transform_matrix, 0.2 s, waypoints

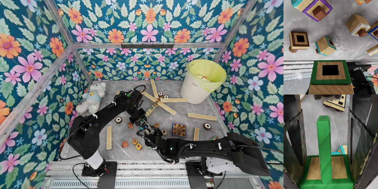R 208 17 126, 79 34 -51, 54 -78 31, 31. L 226 41 154, -27 -54 -80, 54 -77 34, 30. Camera -46 62 799, 62 0 -78, 0 -100 0
right matrix: 0.289 0.535 0.793 0.208 0.520 -0.784 0.339 0.017 0.803 0.315 -0.505 0.126; gripper: 0.031
left matrix: 0.798 0.542 -0.266 0.226 0.342 -0.769 -0.540 0.041 -0.497 0.340 -0.799 0.154; gripper: 0.030

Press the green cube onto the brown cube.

right matrix: 0.303 0.541 0.785 0.206 0.536 -0.777 0.330 0.013 0.788 0.320 -0.525 0.117; gripper: 0.000
left matrix: 0.787 0.545 -0.289 0.223 0.343 -0.776 -0.529 0.042 -0.512 0.317 -0.798 0.149; gripper: 0.000
